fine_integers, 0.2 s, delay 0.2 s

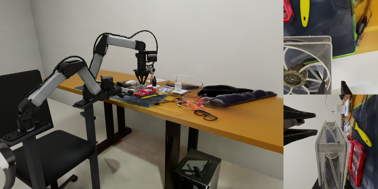R 268 356 116, 41 91 1, 0 1 -100, 24. L 346 379 152, 1 2 -100, 92 -40 1, 22. Camera 855 -764 486, -39 87 -32, 91 41 0
26837,35612,11646,-15357,3355,-3267,2402,34648,37944,15216,-26227,-17148,-333,2249

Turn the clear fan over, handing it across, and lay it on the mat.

26821,35587,11576,-15404,3331,-3285,0,34519,37991,13546,-26145,-17214,-214,2316
